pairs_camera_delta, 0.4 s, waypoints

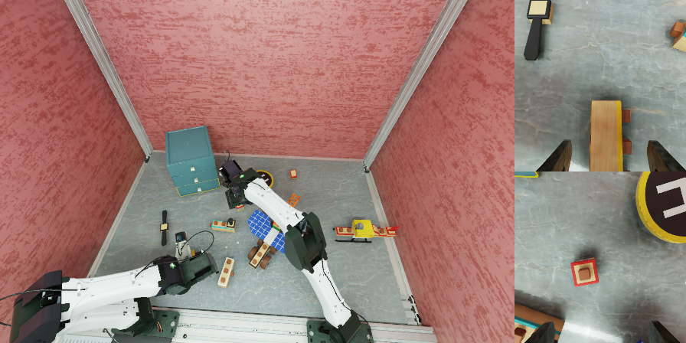R -56 111 919, -4 31 95, 96 -26 13, 74. L -239 308 813, -17 1 99, 97 -19 17, 61. Camera 896, 1 -64 -77

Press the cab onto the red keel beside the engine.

R: position x=-14 y=+8 z=+27 rotation rx=-2.0 ry=-6.6 rz=-3.4 grip=-1 | L: rotation rx=+0.1 ry=+0.0 rz=+0.0 grip=+1
